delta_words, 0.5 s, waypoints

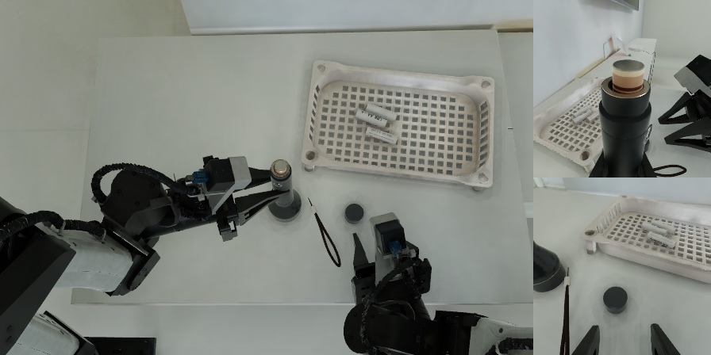R 113 811 177, -21 43 88, 97 -1 24, 42. L -19 722 230, 97 6 25, 25 2 -97, 21. Camera 853, -4 95 32, 100 5 0

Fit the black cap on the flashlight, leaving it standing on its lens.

R left 17 down 2 away 16 tipaway 1 ccw 1 tipleft 3 L close 21
